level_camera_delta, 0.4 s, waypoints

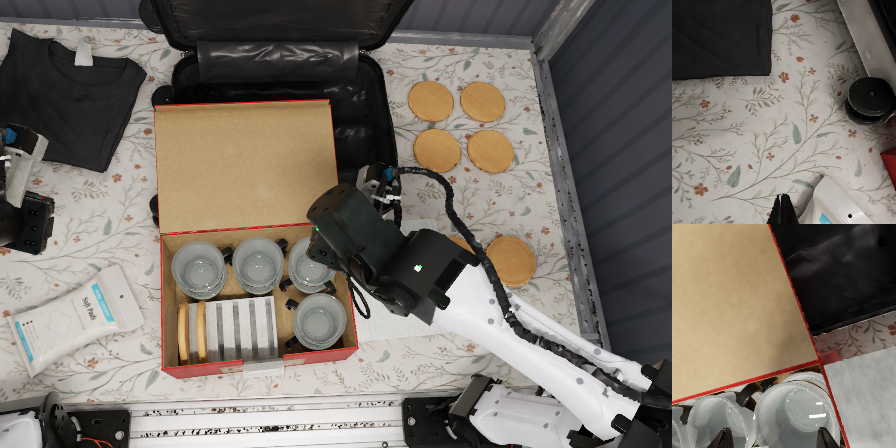R 79 707 257, -23 83 51, 91 37 -18, 45. L -311 704 278, 13 83 55, 98 -1 -22, 0. Camera 886, 11 93 36, 99 -12 0

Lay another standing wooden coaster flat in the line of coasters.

R372525403490473466501 L500500500500500500500
